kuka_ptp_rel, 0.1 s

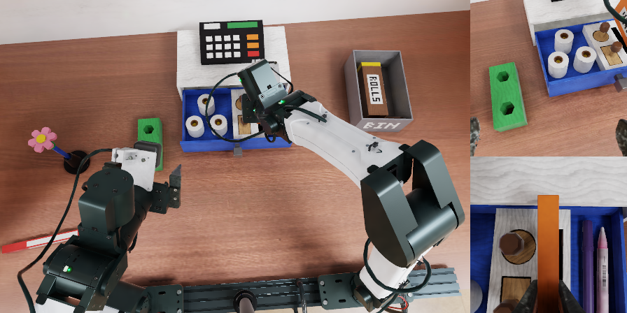R joints 28 111 76 -22 14 25, 440 -54 104, 57 3 -82, 1 -100 -3, 12. L joints -20 42 35 -29 -5 -2, 259 173 214, 78 -19 -59, -25 -97 -2, 89. Camera 72 30 786, 32 -2 -95, -7 -100 0

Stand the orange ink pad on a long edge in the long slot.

R: PTP_REL {A1 -0.11, A2 -0.03, A3 -0.06, A4 -0.01, A5 -0.19, A6 0.03}
R: GRIP(0.0)
L: PTP_REL {A1 -0.28, A2 0.20, A3 0.37, A4 -0.61, A5 -0.30, A6 -0.18}
L: GRIP(90.4)
